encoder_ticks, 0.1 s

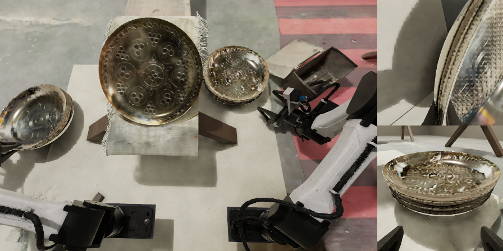R joints -35 154 64 39 -78 -51, 411 -284 51, 66 73 -16, 74 -67 1, 94. L joints 74 152 112 -60 34 7, 210 601 68, 50 -29 -82, 79 -25 56, 10. Camera 58 1 699, 36 2 -93, 2 -100 -1
1653,3796,2774,2492,1162,1471,94,2892,3772,3319,1366,2430,2130,10

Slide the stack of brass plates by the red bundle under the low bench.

1653,3796,2774,2492,1162,1471,94,2837,3793,3346,1402,2559,2136,0
